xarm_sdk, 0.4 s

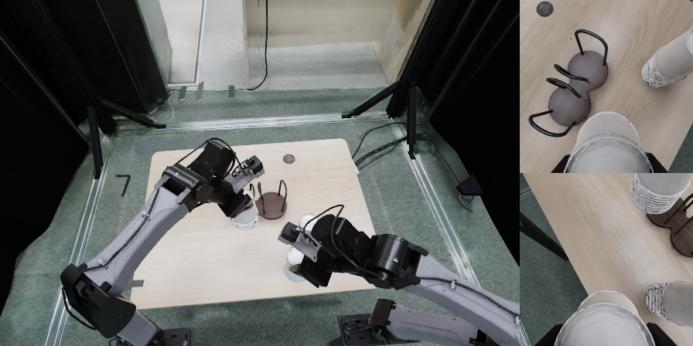R 140 -86 249, 30 54 -79, 87 -50 -1, 59. L 303 38 265, 27 -47 -84, -85 -53 2, 50. Camera -86 9 954, 56 -2 -83, -7 -100 -2
right.set_servo_cartesian([139.7, -85.8, 248.8, -179.2, -37.9, 59.4])
right.set_gripper_position(548)
left.set_servo_cartesian([302.9, 38.2, 264.8, 178.5, -32.5, -56.9])
left.set_gripper_position(465)

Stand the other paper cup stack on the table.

right.set_servo_cartesian([139.7, -85.8, 248.8, -179.1, -37.9, 59.3])
right.set_gripper_position(532)
left.set_servo_cartesian([241.2, 29.0, 202.8, 180.3, -38.6, -52.1])
left.set_gripper_position(420)
